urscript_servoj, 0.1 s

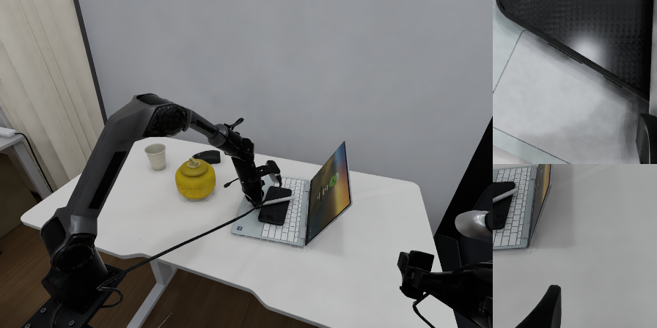R joints 8 -1 -27 1 68 7, 96 -289 294, 79 12 -60, 7 -99 -10, 100. L joints -27 134 -86 -10 35 38, 403 65 32, 12 -21 -97, -84 -55 2, 5. Camera -189 -102 620, 77 27 -58, 33 -95 0
servoj([0.1451, -0.0232, -0.4757, 0.0117, 1.1883, 0.1246]) # right
rq_move(0) # right
servoj([-0.4665, 2.3361, -1.4979, -0.1781, 0.6053, 0.6570]) # left
rq_move(241) # left

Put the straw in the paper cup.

servoj([-0.4582, 2.3453, -1.5112, -0.1822, 0.5990, 0.6640]) # left
